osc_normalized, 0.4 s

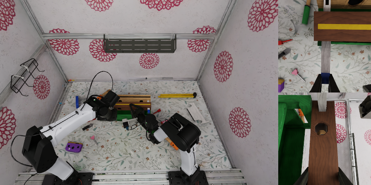R 370 -2 145, 78 63 0, 0 0 100, 44. L 302 120 152, 35 -1 -94, -3 -100 0, 13. Camera -117 -51 881, 64 0 -77, -1 -100 -1

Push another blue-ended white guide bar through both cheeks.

[0.000, 0.000, 0.000, 0.000, 0.000, 0.000, 0.16, 0.067, 0.008, 0.013, 0.007, -0.035, 0.012, 1.00]
